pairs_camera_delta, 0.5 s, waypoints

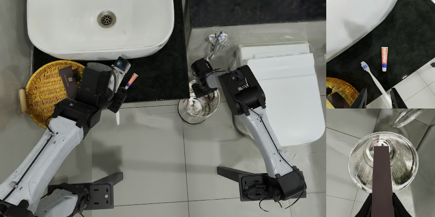R 185 -84 1192, 1 12 99, 92 -38 4, 27. L -144 -66 768, 18 -33 93, 85 53 2, 37. Camera 837, 0 -18 -98

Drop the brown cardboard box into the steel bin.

R: position x=+7 y=+19 z=+9 rotation rx=-3.6 ry=+0.0 rz=-0.5 grip=-2 | L: position x=+1 y=-1 z=+1 rotation rx=-0.1 ry=+0.2 rz=+0.3 grip=-1
